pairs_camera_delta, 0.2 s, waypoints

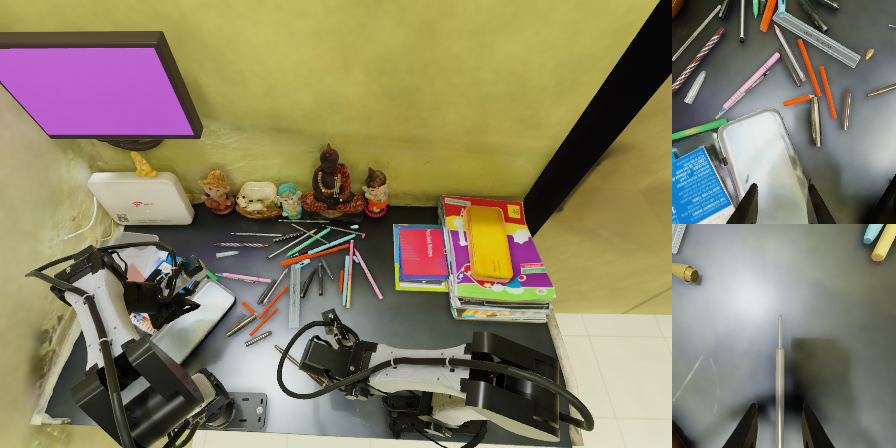R 11 304 862, -12 17 98, 93 -33 17, 27. L -308 161 801, 46 21 86, 56 69 -46, 31. Camera 906, -2 -53 -84

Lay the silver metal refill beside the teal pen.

R: position x=+0 y=+0 z=+0 rotation rx=-0.1 ry=+0.0 rz=+0.1 grip=-3 | L: position x=+0 y=+0 z=+0 grip=+1
